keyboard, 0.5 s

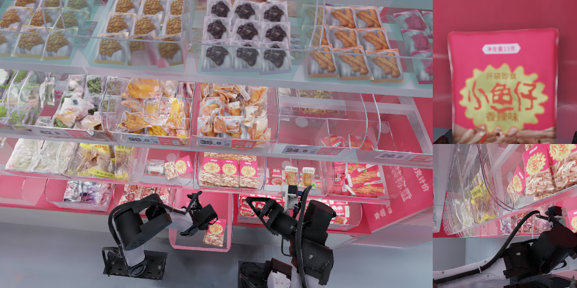R 132 673 240, -69 35 63, 43 90 -4, 91. L -77 1041 310, -4 92 40, 100 5 -2, 86. Camera 1065, 2 82 57, 100 -2 0

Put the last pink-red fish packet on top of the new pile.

L> d3 r2 s3 l2 x5
